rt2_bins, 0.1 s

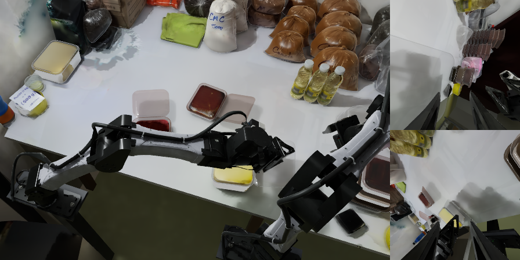R 291 -432 208, 34 32 -89, -68 -57 -46, 50. L 264 -331 129, 46 -77 -44, 22 -37 90, 49. Camera -240 -196 959, 52 14 -84, 26 -96 1

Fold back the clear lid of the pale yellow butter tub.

0 128 128 128 128 128 128 78 127 135 136 128 128 128 118
